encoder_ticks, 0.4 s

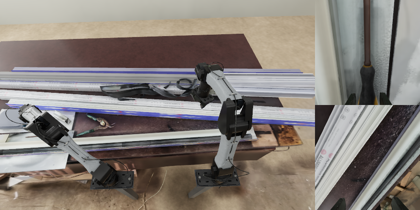R joints 8 110 99 -78 0 68, 360 -207 220, 0 0 -100, -86 -51 0, 56. L joints 55 150 125 -59 -5 -37, 287 695 49, -1 14 -99, 100 4 -1, 30. Camera -155 20 974, 56 1 -83, -2 -100 -2
2138,3304,3170,1158,2044,2819,56,2670,3753,3467,1377,1990,1625,30

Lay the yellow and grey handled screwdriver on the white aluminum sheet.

2138,3304,3170,1158,2044,2819,56,2670,3711,3589,1220,1992,1624,29
